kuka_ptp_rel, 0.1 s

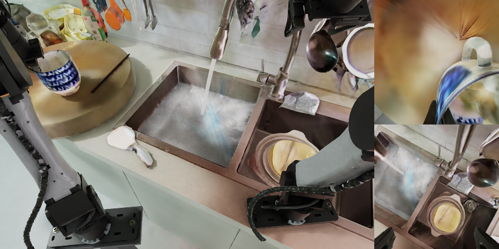R joints -14 76 99 -84 -7 -10, 272 -279 481, 48 0 -88, -3 -100 -2, 93. L joints 27 117 110 -62 2 7, 431 439 327, 34 13 -93, 34 -94 -1, 8. Camera -165 11 722, 64 -2 -77, -8 -100 -3

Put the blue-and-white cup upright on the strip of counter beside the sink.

L: PTP_REL {A1 0.02, A2 -0.23, A3 2.57, A4 -2.62, A5 0.69, A6 1.33}
L: GRIP(0.0)
